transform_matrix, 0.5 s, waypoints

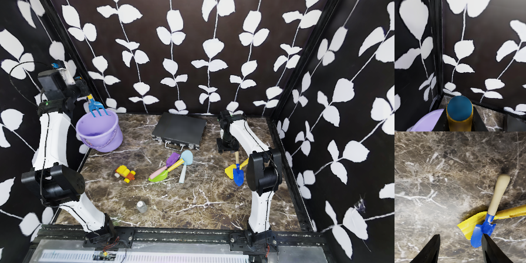R 379 -206 115, 5 -3 -100, 12 -99 4, 51. L 515 454 418, 95 19 -26, 23 -96 14, 23. Camera -124 -55 875, 64 0 -77, 2 -100 2
right matrix: 0.991 0.124 0.051 0.379 0.125 -0.992 -0.031 -0.206 0.047 0.037 -0.998 0.115; gripper: 0.051
left matrix: 0.228 0.227 0.947 0.515 0.192 -0.964 0.185 0.454 0.954 0.140 -0.264 0.418; gripper: 0.023

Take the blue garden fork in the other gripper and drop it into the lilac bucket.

right matrix: 0.995 -0.085 -0.043 0.382 -0.095 -0.936 -0.339 -0.260 -0.012 0.342 -0.940 0.082; gripper: 0.050
left matrix: 0.480 0.324 0.815 0.550 0.169 -0.946 0.276 0.497 0.861 0.006 -0.509 0.321; gripper: 0.000
